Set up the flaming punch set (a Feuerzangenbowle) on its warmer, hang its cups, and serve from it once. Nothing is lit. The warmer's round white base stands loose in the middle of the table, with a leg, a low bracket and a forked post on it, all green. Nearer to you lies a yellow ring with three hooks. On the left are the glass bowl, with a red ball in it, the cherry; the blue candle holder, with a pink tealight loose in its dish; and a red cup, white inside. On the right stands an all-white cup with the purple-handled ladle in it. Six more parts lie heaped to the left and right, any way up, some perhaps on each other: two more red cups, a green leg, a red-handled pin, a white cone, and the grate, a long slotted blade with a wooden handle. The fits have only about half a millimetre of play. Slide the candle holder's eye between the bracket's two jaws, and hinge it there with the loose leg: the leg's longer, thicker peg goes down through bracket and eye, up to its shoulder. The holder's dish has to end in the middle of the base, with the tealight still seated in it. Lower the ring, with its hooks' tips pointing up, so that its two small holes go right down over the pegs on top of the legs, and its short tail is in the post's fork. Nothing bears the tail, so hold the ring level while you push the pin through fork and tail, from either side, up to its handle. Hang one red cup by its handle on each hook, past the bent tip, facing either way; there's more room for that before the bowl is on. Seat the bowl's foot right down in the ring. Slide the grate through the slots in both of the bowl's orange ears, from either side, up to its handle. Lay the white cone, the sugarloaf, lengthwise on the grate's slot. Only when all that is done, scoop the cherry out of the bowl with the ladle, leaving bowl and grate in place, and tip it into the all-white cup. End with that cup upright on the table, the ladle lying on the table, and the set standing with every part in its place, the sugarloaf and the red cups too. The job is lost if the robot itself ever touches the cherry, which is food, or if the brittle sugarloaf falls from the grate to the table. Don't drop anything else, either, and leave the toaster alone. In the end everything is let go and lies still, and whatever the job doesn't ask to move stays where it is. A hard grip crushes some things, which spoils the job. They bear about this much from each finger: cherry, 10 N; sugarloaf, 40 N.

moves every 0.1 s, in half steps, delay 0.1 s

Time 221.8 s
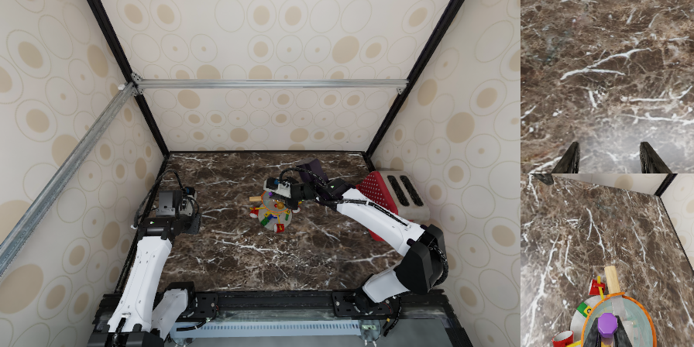C551 R515665357427562528514473595012 L446681340507585553599500487050

R502496500459498491500
R500484500463498493500
R504474494470498496500
R505468490474500496500
R503464490480500500500
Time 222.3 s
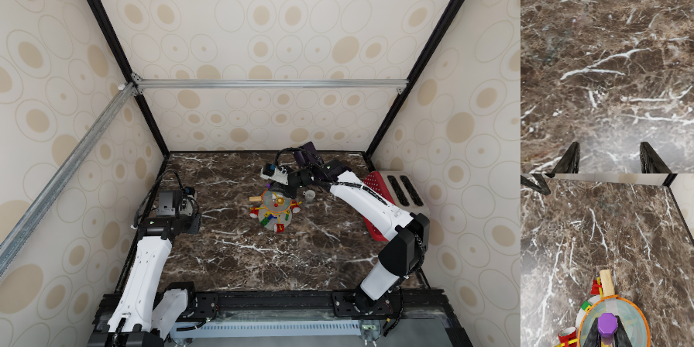C551 R514659361429567520513484598012 L446681340507585553599500487050

R500458494484500501500
R499478492484498501500
R501498490484498499500
R503518488482498499500
R501520490482498499500
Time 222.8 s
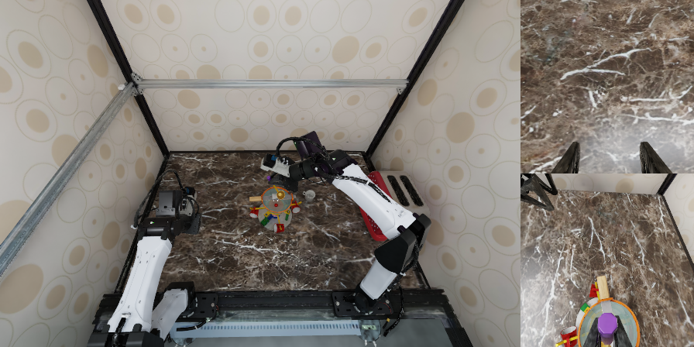C551 R514650361428567521513484598012 L446681340507585553599500487050

R501518492484498499500
R501518492484498499500
R502514494486500499500
R500506498492500501500
R500496498
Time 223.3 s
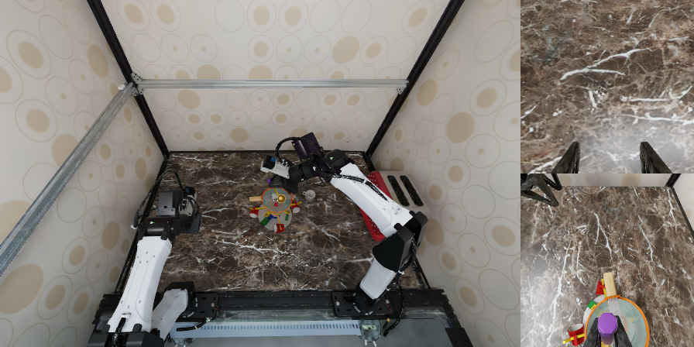C551 R514654360429569516513490599012 L446681340507585553599500487050

R498490500
R500494502
R500496502
hold
hold
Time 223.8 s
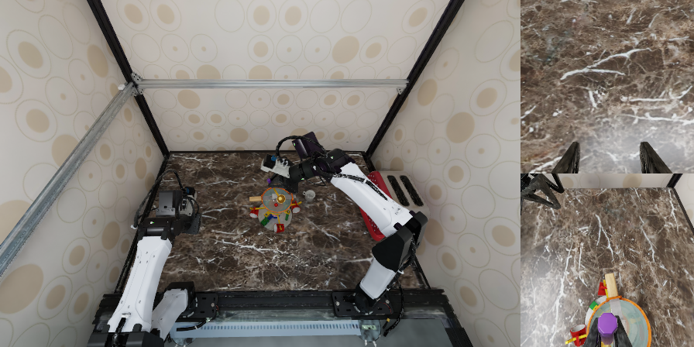C551 R514653360428568515513491599012 L446681340507585553599500487050

hold
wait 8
R494474504514502505500
R489448509529504510500
R492436497543504513500
R496430476549504516500
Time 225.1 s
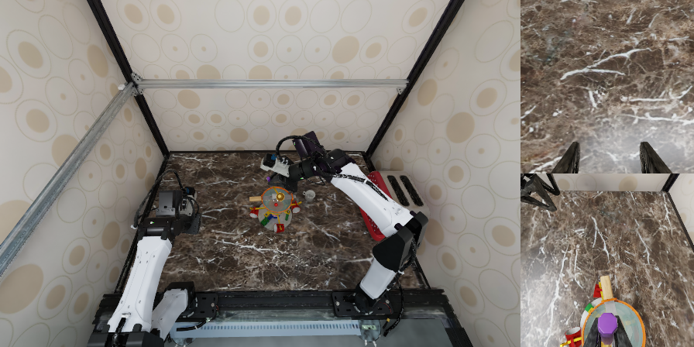C551 R514652361428567518513488598012 L446681340507585553599500487050

R497434462556504518500
R497436466558504520500
R494452476560504521500
R495466482560504519500
R495478486560504519500
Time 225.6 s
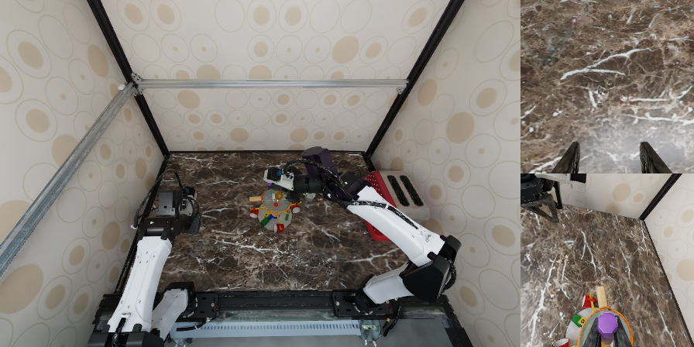C551 R513645353423554534515464592012 L446681340507585553599500487050

R495476486562506521500
R495474490562506523500
R497470490564506525500
R497468492564506525500
R499470490564506527500
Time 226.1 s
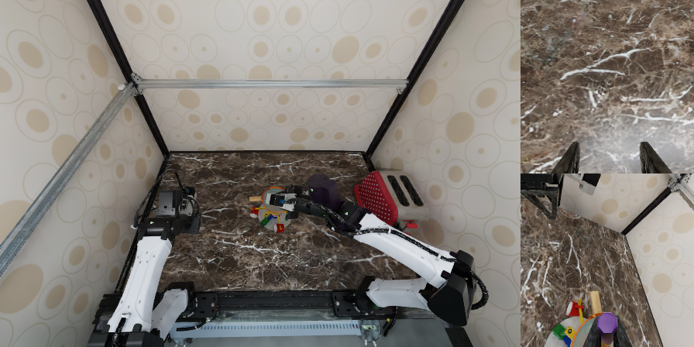C551 R513652346419535547518439577012 L446681340507585553599500487050

R501478488560506525500
R503484486556506524500
R503486488548506520500
R503480490540504519500
R504474494533504517500
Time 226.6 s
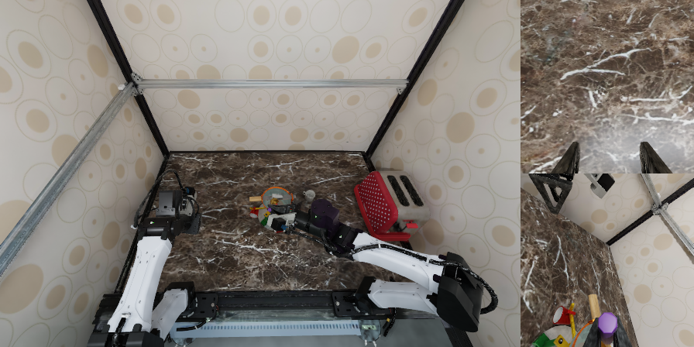C551 R513660342417519552521424562012 L446681340507585553599500487050

R502476498525504514500
R502484498517504509500
R500492500512504505500
R502502500508504503500
R502508500506504502500
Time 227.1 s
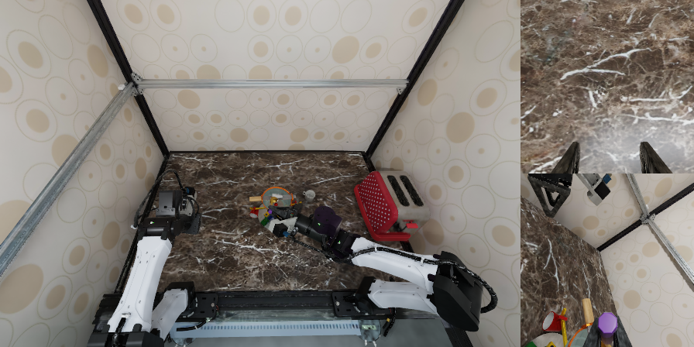C551 R513660340416509553525419554012 L446681340507585553599500487050

R502512500504504500500
R500508500506504500500
R500502502506504502500
R500498502506504502500
R500494502506504504500
